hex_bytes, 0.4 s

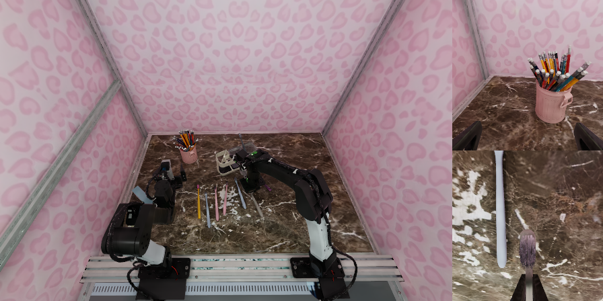R 111 824 416, 1 100 -7, 93 2 37, 7. L -265 731 501, -12 6 99, 99 2 12, 92. Camera 889, -1 77 63, 100 1 0

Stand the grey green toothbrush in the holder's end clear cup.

A3699456A80FB3F7DCFFF800800800800800800000
